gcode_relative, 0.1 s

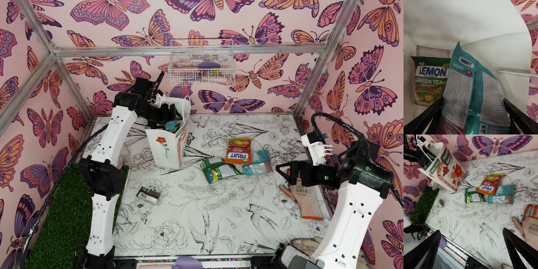R 223 -303 315, 59 52 -62, 30 -85 -42, 94. L 497 83 231, 30 -58 -76, -10 -81 58, 84. Camera -112 -30 898, 63 -1 -78, -2 -100 0

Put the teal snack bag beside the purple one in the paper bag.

T2 G91 G1 X-0.1 Y0.5 Z-2.2 A0.7 B-0.2 C-0.2 S78.5
